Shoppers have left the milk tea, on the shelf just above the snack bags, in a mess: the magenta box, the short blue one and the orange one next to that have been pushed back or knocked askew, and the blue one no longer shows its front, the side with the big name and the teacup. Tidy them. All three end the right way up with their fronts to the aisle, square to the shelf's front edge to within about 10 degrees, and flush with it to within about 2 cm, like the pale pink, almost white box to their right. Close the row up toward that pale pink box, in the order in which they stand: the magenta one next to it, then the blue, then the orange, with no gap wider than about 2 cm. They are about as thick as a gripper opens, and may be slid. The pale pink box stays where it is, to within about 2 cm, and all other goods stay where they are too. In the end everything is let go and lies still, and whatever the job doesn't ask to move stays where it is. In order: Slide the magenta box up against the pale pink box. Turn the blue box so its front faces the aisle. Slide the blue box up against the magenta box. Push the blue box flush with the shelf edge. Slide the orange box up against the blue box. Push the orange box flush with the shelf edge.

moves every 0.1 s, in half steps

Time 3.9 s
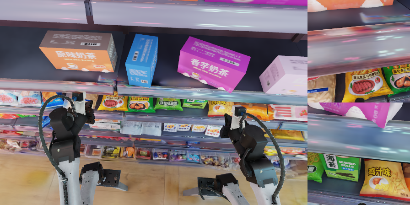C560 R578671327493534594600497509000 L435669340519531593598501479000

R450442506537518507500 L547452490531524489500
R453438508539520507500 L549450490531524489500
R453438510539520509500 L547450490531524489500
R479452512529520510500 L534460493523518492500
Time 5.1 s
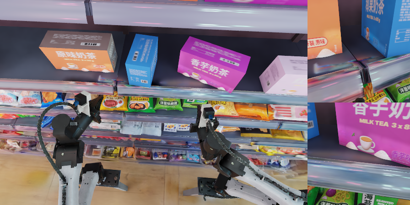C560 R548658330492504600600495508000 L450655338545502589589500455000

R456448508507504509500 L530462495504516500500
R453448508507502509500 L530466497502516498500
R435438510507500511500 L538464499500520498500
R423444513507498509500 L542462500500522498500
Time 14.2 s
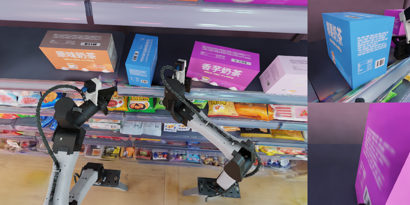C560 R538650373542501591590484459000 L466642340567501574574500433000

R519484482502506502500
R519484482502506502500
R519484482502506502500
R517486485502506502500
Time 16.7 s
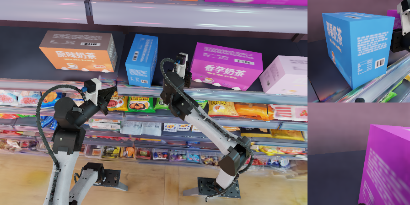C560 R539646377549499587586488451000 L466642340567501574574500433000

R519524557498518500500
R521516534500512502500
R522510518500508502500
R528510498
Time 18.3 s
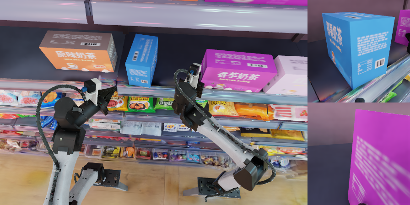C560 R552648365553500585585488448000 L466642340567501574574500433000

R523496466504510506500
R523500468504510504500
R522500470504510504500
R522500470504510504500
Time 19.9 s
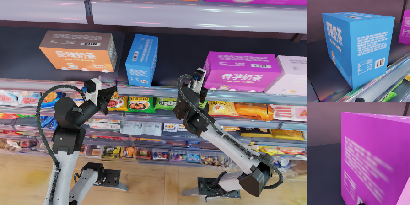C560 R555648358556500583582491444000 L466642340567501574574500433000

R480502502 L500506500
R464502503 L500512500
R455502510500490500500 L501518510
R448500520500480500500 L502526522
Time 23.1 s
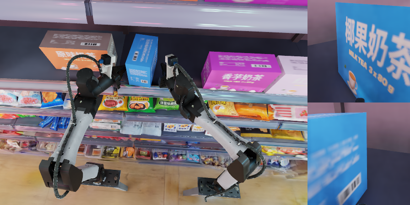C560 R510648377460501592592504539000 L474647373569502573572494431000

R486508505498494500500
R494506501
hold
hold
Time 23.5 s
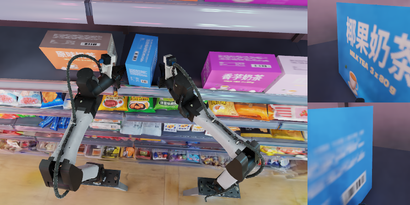C560 R509649378458503591591504542000 L474647373569501573573493432000

hold
hold
R484498503 L516500497
R468498507 L534500493
R462500507 L538500493
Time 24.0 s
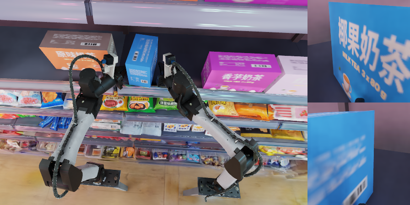C560 R507648379458501591591505542000 L477647372569501572572493431000

R462506503 L528500496
R473508494498494498500 L511500493500494500500
R485504491498488498500 L507500485502494502500
R485504483498474498500 L509500469502492502500
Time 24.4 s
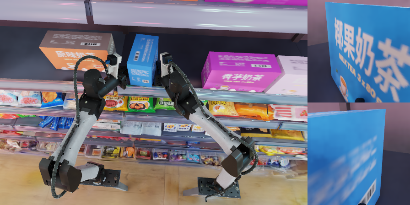C560 R505649380458502591591505542000 L479647372566501575575494434000

R482504477500462498500 L510502453502492502500
R479504470500454498500 L511504443502490504500
R475504460500450498500 L511508441500488504500
R472500454500448500500 L509514445499486506500
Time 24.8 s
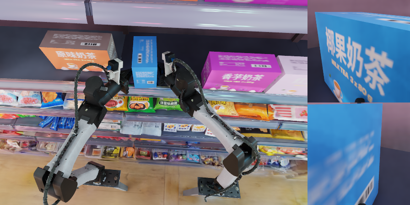C560 R506650381447503585585505553000 L481645366562499578578495438000

R468496449500446500500 L508522447497486506500
R496496458500458500500 L503524466497490506500
R523494466500470500500 L498526482495494506500
R546494450502486500500 L501528492495496506500
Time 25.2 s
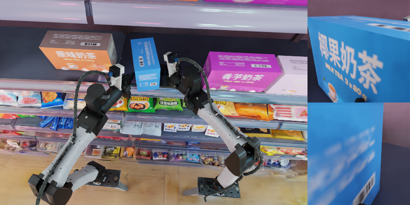C560 R506651378431504573573506568000 L482643359558497581581496442000

R561490435504500500500 L505532494495498508500
R556486429504506500500 L509530491495500508500
R558476429508512501500 L517530491495500508500
R563482433508516499500 L527530490495502508500
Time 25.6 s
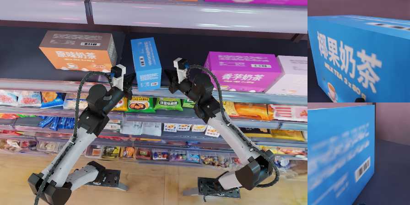C560 R515649368433503574574506567000 L484643358557497582582497443000

R557496443506518498500 L529530492495502508500
R562496445506522498500 L532530495495500508500
R565498442504524498500 L534528501495498508500
R560506445502522496500 L532526501497500508500
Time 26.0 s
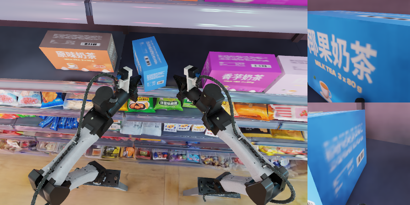C560 R525648360440502580580505560000 L490646357558500582582497442000

R561504441502522496500 L533518505499500506500
R561508439501522494500 L535510505
R555516443499520492500 L535504505
R557518441499520492500 L539502505
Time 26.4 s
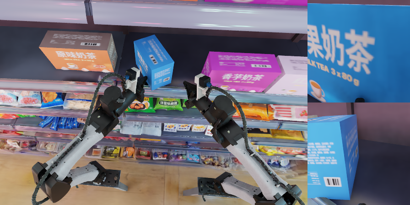C560 R534646350448500585585504552000 L496647358558501581581497442000

R558518445499520492500 L535500507
R554524447497520492500 L535500507
R537522465497516492500 L523500506
R532522471497514492500 L517500507
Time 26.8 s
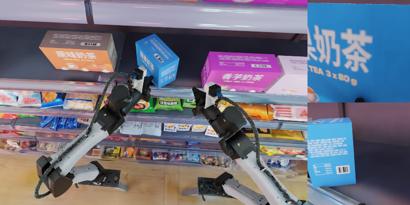C560 R542644343455498589589503545000 L501647359558501581581497442000

R528528476495512490500 L515500507
R528530474495512490500 L519500506
R524522474497510492500 L519502506
R520520478497508492500 L514502505
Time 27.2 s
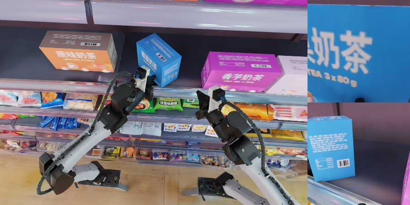C560 R545645340459500591591503541000 L504647359558501581581497442000

R517522483497508492500 L512502505
R515524483497506492500 L510502503
R515524483498506494500 L512504503
R515522483498506494500 L512504503
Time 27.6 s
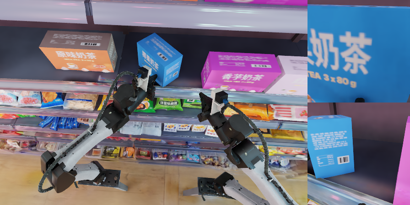C560 R548645337462500592592502538000 L506647360558501582582497442000

R511520485498506494500 L510504503
R505520490498504494500 L506504503
R503522494498502494500 L502504502
R502522496498502494500
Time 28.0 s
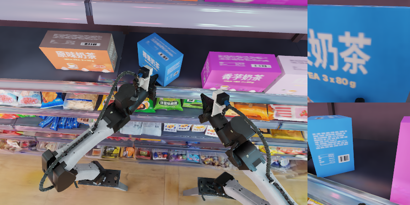C560 R549645336463500593593502537000 L507647360558501581581497442000

R502522496498502494500 L502504500
R502518496498502494500 L502504500
R502514496 L502504500
R500508498 L502504500
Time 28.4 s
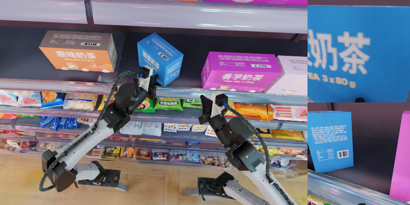C560 R549647336464502593593501536000 L507647360558501581581499442000

R500504498
hold
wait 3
L487502487
L474504472
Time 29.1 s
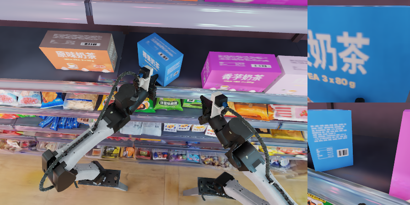C560 R549648336464502593593500536000 L506647360558501582582499442000

L454504482498498500500
L437500493498494498500
L423498513496492496500
L412510525492490495500
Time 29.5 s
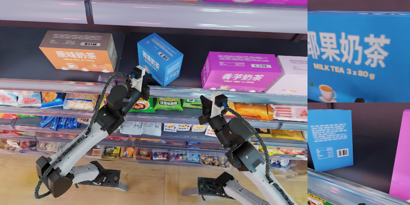C560 R549648336464502593593500536000 L498645360555499584584499445000

L420516523490494495500
L430516530490498495500
L439514539489502493500
L447512541491502493500
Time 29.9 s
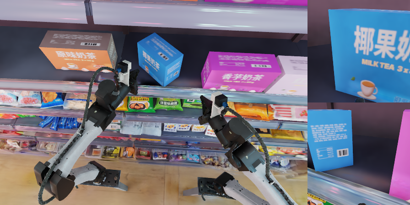C560 R549648336464502593593500536000 L485646367550500587587495451000

L468512555491506493500
L488502567493510493500
L496492569497512490500
L504484570499512490500
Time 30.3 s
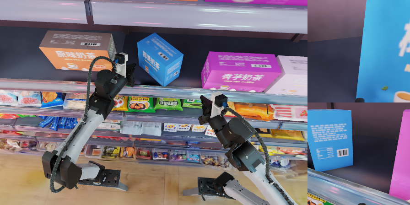C560 R549648336464502593593500536000 L482650380551505586586491450000

L511480563501514490500
L515476561503512492500
L509480539503510492500
L507482532501508494500
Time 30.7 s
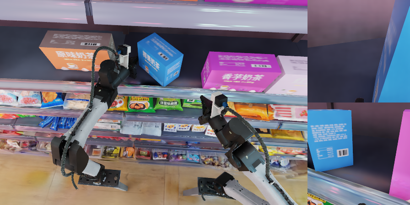C560 R549648336464502593593500536000 L485650389555504583583489445000

L506480528501508494500
L505480530503506494500
L502490528500504496500
L500494522
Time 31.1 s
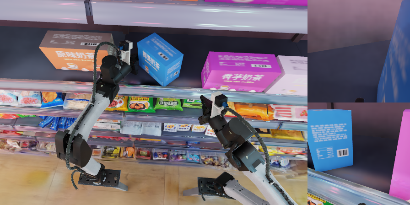C560 R549648336464502593593500536000 L487649394557503582582489443000

L500490520500504496500
L499492516500504496500
L499496516498504496500
L499496516498504496500
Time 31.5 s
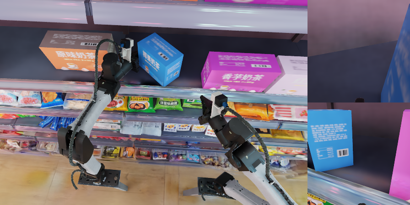C560 R549648336464502593593500536000 L488648397558502581581489442000

L499494512
L497496506
L494496502
L494496501
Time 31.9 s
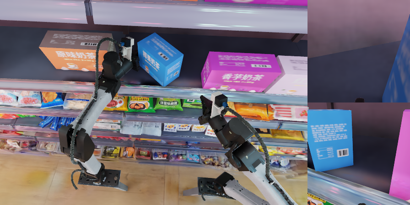C560 R549648336464502593593500536000 L489648398559502581581489442000

L494496502
L494496501
L494498501
L494500501
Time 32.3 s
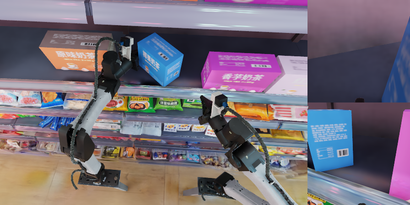C560 R549648336464502593593500536000 L488648398559501580580488441000

L496502500
hold
hold
hold
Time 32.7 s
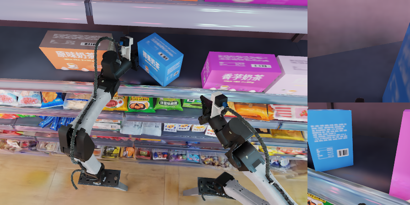C560 R549648336464502593593500536000 L488648398559502580580487441000

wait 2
L504498500
L508498497
L512498495
L516498495
L517500485
L522500472500502500500
L528500451
L534500433500506500500
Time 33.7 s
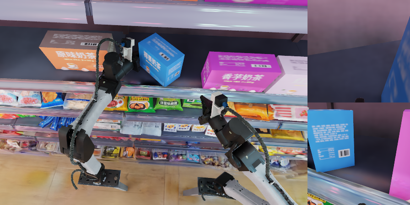C560 R549648336464502593593500536000 L490649396559503581580487442000

L540494422502508500500
L538488427504508500500
L529490439
L519496460
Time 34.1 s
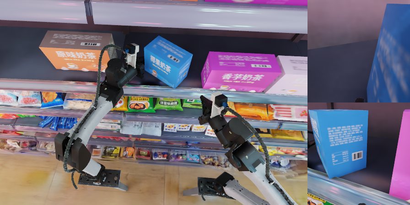C560 R549648336464502593593500536000 L495648387562502578578487439000

L515498467
L513500469
L515500467502502500500
L517496464
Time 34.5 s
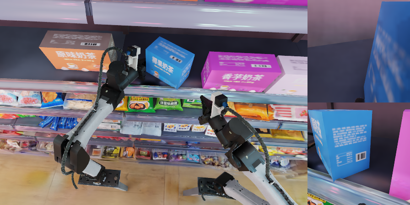C560 R549648336464502593593500536000 L497648384562503579578487439000

L515496465
L515496467502504500500
L515496467
L512496471
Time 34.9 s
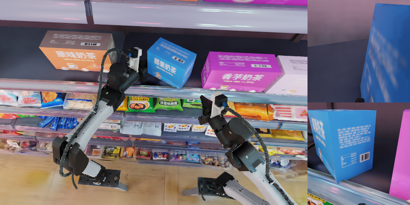C560 R549648336464502593593500536000 L498648382562502578578487438000

L508500475
L506500479
L506502481
L507502483
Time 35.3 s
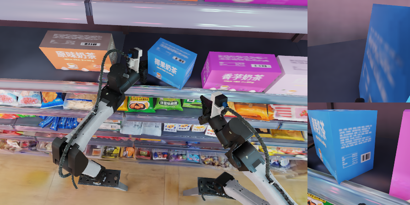C560 R549648336464502593593500536000 L499648381562502578578487438000

L505500484
L505498486
L503498490
L502498496
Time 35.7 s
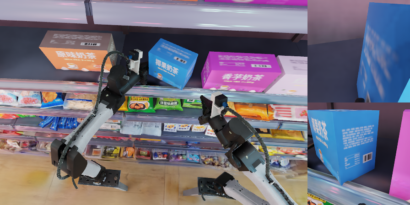C560 R549648336464502593593500536000 L499648379563502578577487438000

hold
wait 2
L506498528502508498500
L513498553502514498500
L523498558502518498500
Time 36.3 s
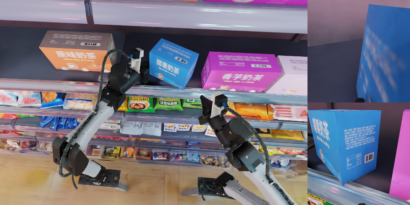C560 R549648336464502593593500536000 L501648382566502575575487435000

L528502552500516500500
L524500524500512500500
L519490508502508500500
L513492489502498500500
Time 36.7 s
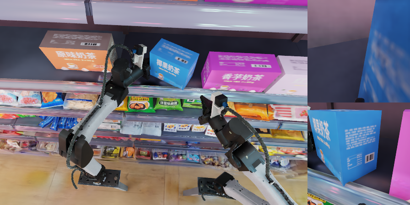C560 R549648336464502593593500536000 L504648386569502572572487431000

L510494479500492500500
L512496457500482500500
L511496435500474500500
L504494427502466500500
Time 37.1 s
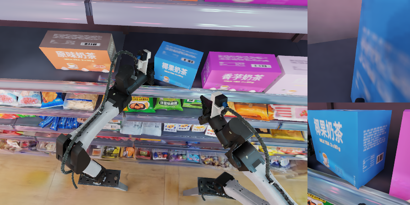C560 R549648336464502593593500536000 L508648377565502576575487436000

L496494430502462500500
L487498463500468500500
L484502473500468502500
L484506479498468502500
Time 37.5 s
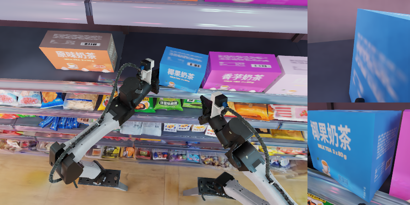C560 R549648336464502593593500536000 L510646367556500583582488445000

L488510471498470502500
L488506481498476502500
L487506487498478504500
L489508491498480504500
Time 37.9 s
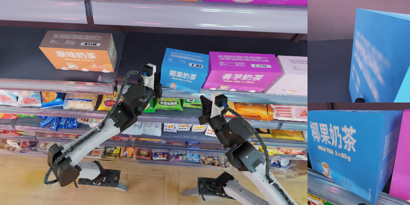C560 R549648336464502593593500536000 L510646362548500588587488453000

L493510487498484504500
L493510487498486504500
L495510488498486504500
L495508488498488504500
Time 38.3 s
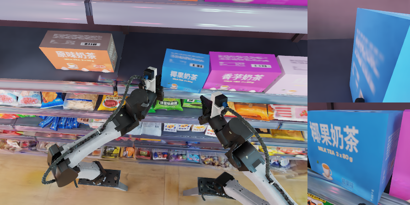C560 R549648336464502593593500536000 L510646359542500591590488458000

L497508488498488504500
L497508490498490504500
L498510496498492504500
L496510500498494504500
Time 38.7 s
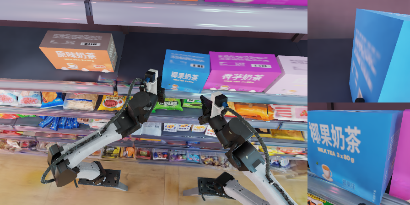C560 R549648336464502593593500536000 L511646357539500592591487461000

L496510502499496506500
L496510502499498506500
L496510504
L496510504
